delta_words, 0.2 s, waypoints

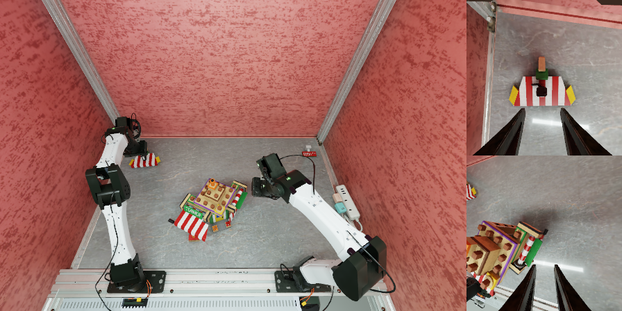R 103 703 407, -25 87 43, 97 25 6, 27. L -460 808 670, -6 93 37, 99 1 14, 53. Camera 893, 1 77 63, 100 -1 0

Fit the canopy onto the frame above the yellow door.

R right 0 tipaway 0 open 1 L left 1 up 2 away 4 tipaway 1 tipright 1 open 1
